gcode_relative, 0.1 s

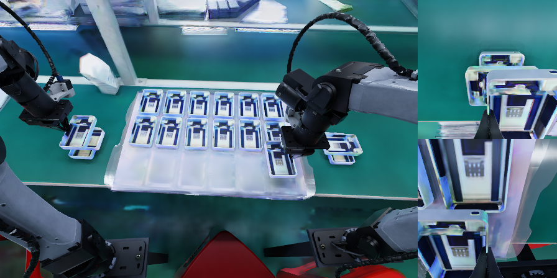R 219 -181 83, -6 -2 -100, -5 -100 2, 2. L 328 450 88, 0 0 -100, -8 -100 0, 2. Camera -11 62 566, 51 -3 -86, -5 -100 1

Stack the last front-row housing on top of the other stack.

T1 G91 G1 X2.0 Y-11.6 Z0.2 A-0.1 B0.0 C-0.5 S0.0
T2 G91 G1 X1.2 Y2.6 Z-1.2 A0.0 B0.0 C0.0 S0.0
